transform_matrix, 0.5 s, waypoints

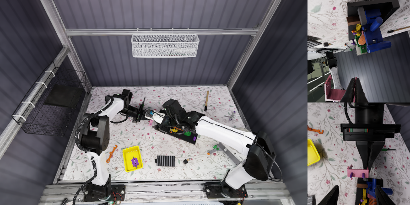R 296 41 193, 41 59 -70, 91 -30 29, 60. L 344 74 149, -14 -87 -47, 92 -29 26, 4. Camera -123 62 872, 63 -1 -78, -2 -100 0
right matrix: 0.038 0.911 0.410 0.296 0.754 -0.296 0.587 0.041 0.656 0.286 -0.698 0.193; gripper: 0.060
left matrix: 0.358 0.923 -0.140 0.344 0.401 -0.288 -0.869 0.074 -0.843 0.255 -0.474 0.149; gripper: 0.004

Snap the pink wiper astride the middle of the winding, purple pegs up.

right matrix: 0.034 0.876 0.482 0.307 0.776 -0.327 0.539 0.058 0.630 0.355 -0.691 0.176
left gripper: 0.000
